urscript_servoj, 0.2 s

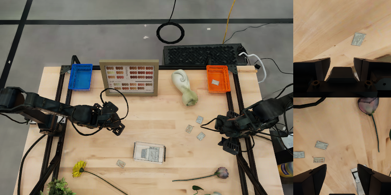R joints 24 46 45 -68 -1 45, -71 -308 165, -15 31 -94, -92 30 24, 49. L joints -2 85 42 -26 -24 -49, 47 160 75, 38 -35 -86, 64 77 -3, 45. Camera -275 -10 1047, 40 2 -91, 1 -100 -1
servoj([0.4268, 0.8073, 0.7937, -1.1884, -0.0175, 0.7807]) # right
rq_move(98) # right
servoj([-0.0327, 1.4830, 0.7373, -0.4595, -0.4209, -0.8589]) # left
rq_move(113) # left

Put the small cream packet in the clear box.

rq_move(100) # right
servoj([-0.0089, 1.4464, 0.6383, -0.3420, -0.4293, -0.7780]) # left
rq_move(109) # left
